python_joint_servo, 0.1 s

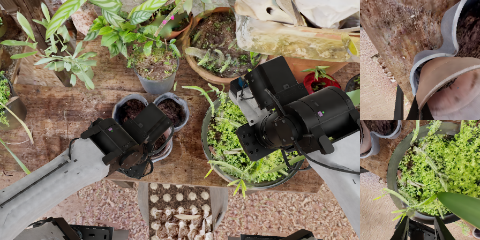R joints 28 80 86 -84 0 -3, 232 -151 221, 17 9 -98, 50 -86 1, 35. L joints -42 83 59 -57 -5 -114, 214 95 96, 18 -4 -98, 93 -31 18, 4. Camera 51 -7 797, 35 2 -94, 5 -100 0
right.servo_j([0.483, 1.400, 1.495, -1.470, 0.006, -0.052])
right.gripper.move(0.035)
left.servo_j([-0.730, 1.455, 1.038, -0.997, -0.080, -1.987])
left.gripper.move(0.004)

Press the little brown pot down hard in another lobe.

right.gripper.move(0.036)
left.gripper.move(0.036)
